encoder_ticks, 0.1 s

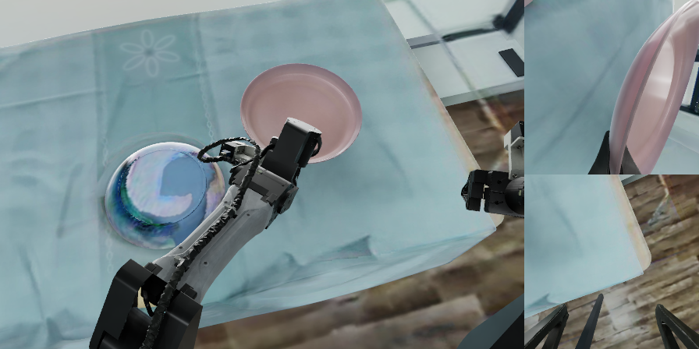R joints -50 90 75 -52 -13 -25, 260 -486 165, 41 -15 -90, -38 -92 -2, 93. L joints -46 133 110 -25 -16 -98, 457 -172 105, 65 -27 -71, 58 -42 70, 7. Camera 54 -25 809, 47 -12 -88, -25 -97 0
1475,3071,2901,1451,1904,1764,93,1530,3556,3295,1769,1865,937,7

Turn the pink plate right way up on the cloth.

1472,3075,2908,1468,1904,1761,93,1555,3592,3353,1761,1892,911,0
